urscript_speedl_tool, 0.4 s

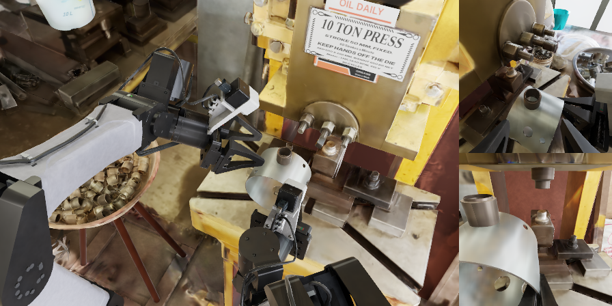R 123 599 406, 49 4 87, 87 0 -49, 4. L 45 509 454, 93 38 -2, -1 -3 -100, 57. Camera 757, 0 76 66, 100 0 0

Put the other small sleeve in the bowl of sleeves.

speedl(in_tool([0.002, 0.001, 0.001, -0.01, 0.00, 0.01]), a=5) # right
rq_move(255) # right
speedl(in_tool([-0.001, 0.000, 0.000, 0.01, -0.01, -0.02]), a=5) # left
rq_move(96) # left
